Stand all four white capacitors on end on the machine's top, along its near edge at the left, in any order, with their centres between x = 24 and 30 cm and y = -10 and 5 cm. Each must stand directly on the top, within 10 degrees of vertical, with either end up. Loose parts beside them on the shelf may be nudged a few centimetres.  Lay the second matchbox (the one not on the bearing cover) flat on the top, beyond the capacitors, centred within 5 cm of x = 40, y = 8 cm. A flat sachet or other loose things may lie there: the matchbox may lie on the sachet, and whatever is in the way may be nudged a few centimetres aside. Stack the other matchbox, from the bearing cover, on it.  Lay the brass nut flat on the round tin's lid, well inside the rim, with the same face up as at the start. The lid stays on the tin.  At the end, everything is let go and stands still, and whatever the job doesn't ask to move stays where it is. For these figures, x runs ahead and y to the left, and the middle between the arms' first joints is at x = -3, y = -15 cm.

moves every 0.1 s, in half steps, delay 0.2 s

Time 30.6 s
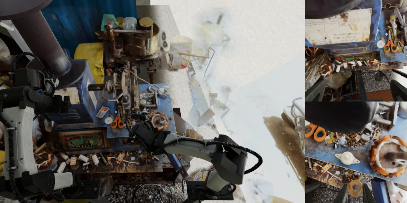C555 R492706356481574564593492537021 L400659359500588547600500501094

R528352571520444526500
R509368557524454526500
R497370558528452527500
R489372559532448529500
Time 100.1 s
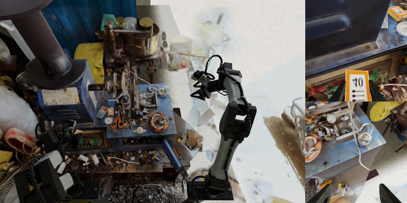C555 R551694409428565527535500594067 L401724360515561578598500480031

L534474529505464494500
L529466537512466497500
L530464547520464500500
L533458557526462500500
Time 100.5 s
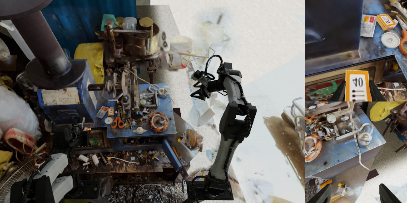C555 R551694409428565527535500594067 L413723362513564576599496487031

L533460561526464500500
L534458565530462501500
L538448574536460499500
L539438578540462498500
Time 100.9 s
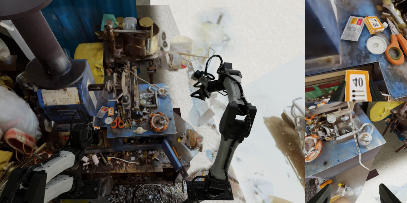C555 R551694409428565527535500594067 L424726365505564577600500494031

L539440580541464496500
L533444575539466495500
L534454567535470495500
L519454554531476493500
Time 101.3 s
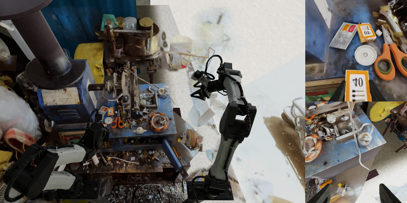C555 R551694409428565527535500594067 L432726370497559581600504501031

L511456553529478493500
L509458553527480494500
L515464554523484494500
L518464550523488494500
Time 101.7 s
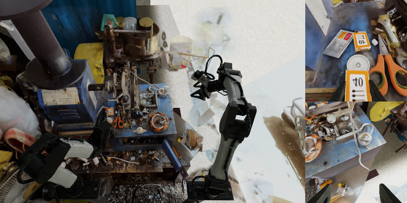C555 R551694409428565527535500594067 L435726375491554584600505507031

L512464543521488494500
L506466541519488494500
L504466543517490493500
L502468544517490493500
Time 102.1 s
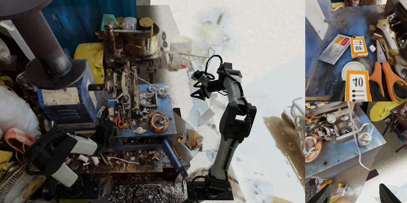C555 R551694409428565527535500594067 L437726378491552585600504508031

L498470544516490495500
L499470538514492495500
L497470534514492495500
L495468532514492495500
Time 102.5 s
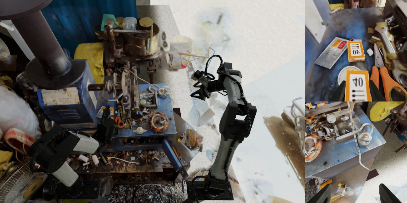C555 R551694409428565527535500594067 L438726380491551585600504509031

L497470530514492495500
L497470530514492495500
L497470530514492495500
L497470530514492495500
L497470530514492495500
L496474526512492497500
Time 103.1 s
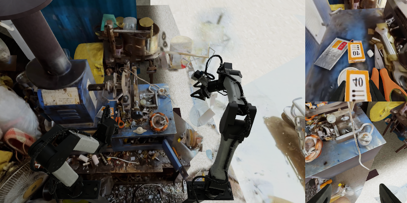C555 R551694409428565527535500594067 L438725380491550586600503509031

L494480520510492499500
L492482517508492499500
L492482517508492499500
L492480517508494499500
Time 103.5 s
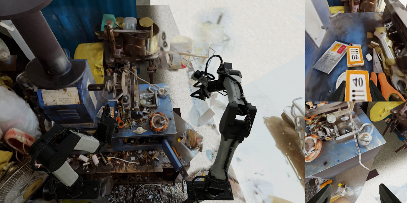C555 R551694409428565527535500594067 L438724381491549587600502510031

L492480517508494499500
L494480518508494499500
L494480518508494499500
L494480518508494499500
L496480518508494499500
L494480518508494499500
L494482518508494499500
L495482516508494499500
L495482516508494499500
L495482516508494499500
L495482516508494499500
L495482516508494499500
L495482516508494499500
L495488512506494501500
L497494506
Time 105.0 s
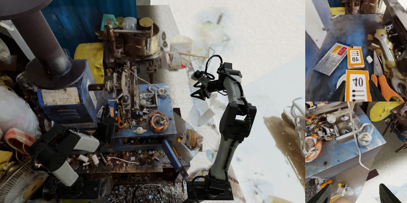C555 R551694409428565527535500594067 L438722383490547588599501511031

hold
hold
hold
hold
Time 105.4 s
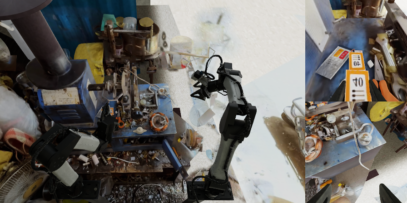C555 R551694409428565527535500594067 L438722384488546588599501513031

L498504518
L495506536
L492508549
L494506550
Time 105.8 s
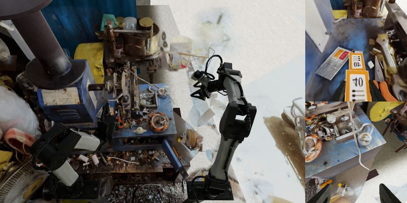C555 R551694409428565527535500594067 L437723386487546588599502514031

L503504536500508498500
L509506529500510498500
L510506525498510498500
L510506525498510498500
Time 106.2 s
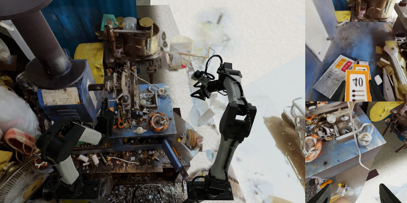C555 R551694409428565527535500594067 L435723392484545588599502517031

L508504519498510498500
L509508515498510498500
L509512513498510498500
L511516513498510498500
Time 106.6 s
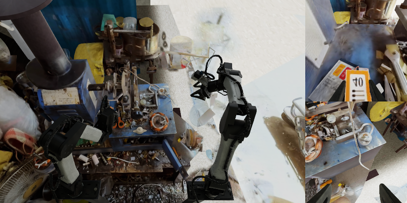C555 R551694409428565527535500594067 L434724396484545588599502517031

L511514513498508498500
L511510509500508498500
L509504507500508498500
L510502503500508498500
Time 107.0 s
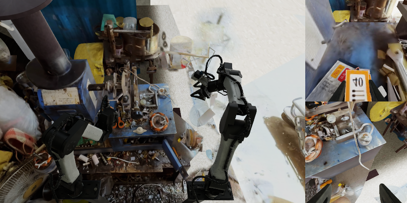C555 R551694409428565527535500594067 L434726397484546588599502516031

L510502503498508498500
L510502501498508498500
L510502501498508498500
L508502501498508498500
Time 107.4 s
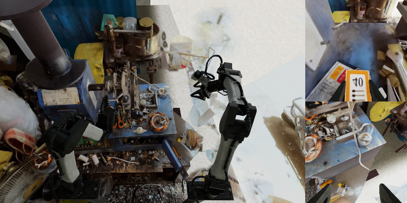C555 R551694409428565527535500594067 L434726398485545588599502516031

L508504501498508498500
L508502501498508498500
L508502501498508498500
L510502501498508498500
L508502501498508498500
L508502501498508498500
L508502501498508498500
L510502501498506498500
L510502501498506498500
L508502501498506500500
L508502499498506500500
L508502499
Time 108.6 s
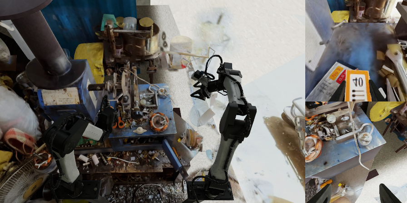C555 R551694409428565527535500594067 L434726398486546588599502515031

L506502499
L506502499
L508502501
L506502499
L506502499
L506502499
L506502499
L506502499
L506502499
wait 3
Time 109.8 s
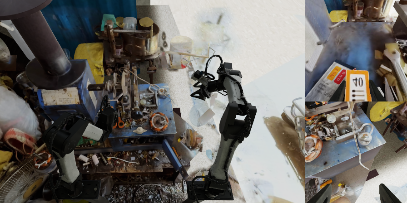C555 R551694409428565527535500594067 L435726398487546588599501513031

L500500500500500500530
L500500500500500500530
L500500500500500500518
hold
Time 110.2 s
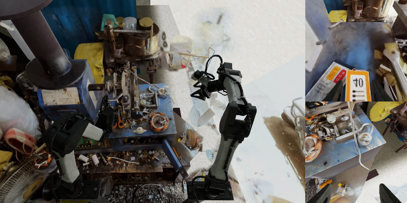C555 R551694409428565527535500594067 L435726398488546588599501513059

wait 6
L499488472500496500500
L497474446500494502500
L495476445
L484478430496488500500
L473492421492482499500
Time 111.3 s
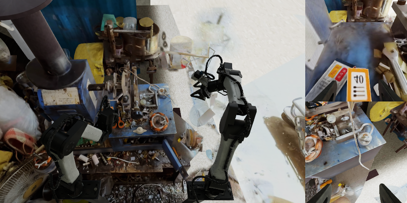C555 R551694409428565527535500594067 L436723394489545589599501512060

L454500404488474497500
L445496401490468495500
L432506402489462493500
L427522401486460495500
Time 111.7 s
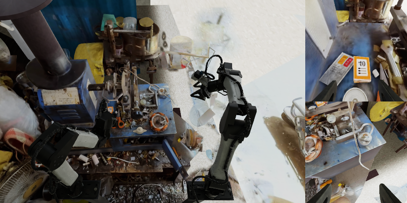C555 R551694409428565527535500594067 L433719385485546587598498518060

L425536399482460496500
L427550399480462498495
L429556399480462500495
L429562399480462502500
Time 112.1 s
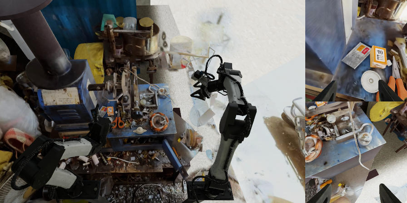C555 R551694409428565527535500594067 L425719374475551582594493533059

L443550419484470505500
L447554423486472505500
L450562425486472505500
L451576419483470507500
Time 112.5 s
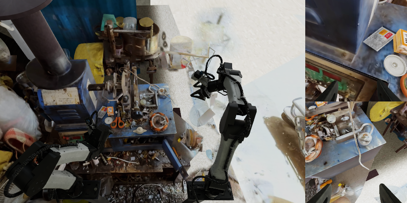C555 R551694409428565527535500594067 L419726364466557575589493545056

L454568428483474509500
L458572432485474509500
L462574436489472507500
L464580436491472507500
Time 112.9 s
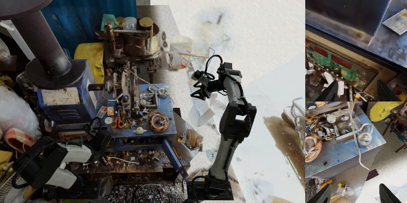C555 R551694409428565527535500594067 L416738356459564565583496555056

L467578439496472504495
L473572447500472500495
L474560455502476500500
L478560458502478498500
